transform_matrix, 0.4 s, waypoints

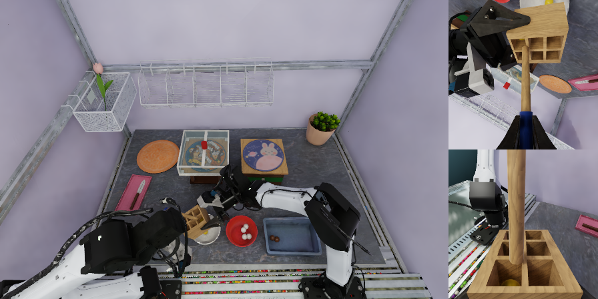R 195 139 157, -42 85 -31, 89 45 0, 70. L 153 194 281, 70 -18 -69, -24 85 -47, 13. Camera -113 52 887, 64 0 -77, -2 -100 -1
right matrix: -0.141 0.895 -0.423 0.195 0.272 0.446 0.853 0.139 0.952 0.005 -0.306 0.157; gripper: 0.070
left matrix: -0.670 -0.237 0.703 0.153 -0.493 0.851 -0.183 0.194 -0.555 -0.469 -0.687 0.281; gripper: 0.013

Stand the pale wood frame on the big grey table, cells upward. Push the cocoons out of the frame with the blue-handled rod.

right matrix: -0.131 0.900 -0.415 0.198 0.295 0.436 0.850 0.144 0.946 -0.011 -0.323 0.144; gripper: 0.046
left matrix: -0.669 -0.242 0.703 0.153 -0.496 0.850 -0.179 0.194 -0.554 -0.468 -0.689 0.284; gripper: 0.000
